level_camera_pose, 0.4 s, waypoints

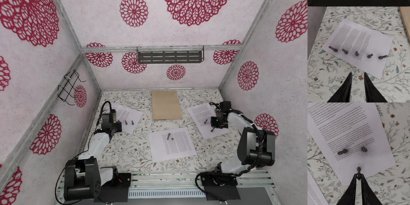R 420 809 449, 5 96 27, 99 0 -17, 12. L -267 780 442, -4 76 65, 100 -1 7, 28. Camera 880, -1 77 63, 100 1 0
R605702362505596527599500483012 L433695360496576565600499507028

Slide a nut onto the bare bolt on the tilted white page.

R605702361505597525599499483000 L433695360496576565600500507028
